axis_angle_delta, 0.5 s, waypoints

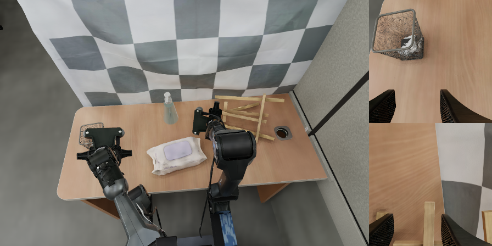R 357 -175 67, 77 -14 -63, 61 -15 78, 47. L 153 246 195, 50 28 -82, 11 -96 -26, 45. Camera -186 -31 913, 52 -1 -85, -6 -100 -3

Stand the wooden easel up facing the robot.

right position: 2.9 -0.7 -1.2; rotation: -0.14 -0.96 -0.25 1.2; gripper: 4.6
left position: 0.0 0.0 0.0; gripper: 4.4
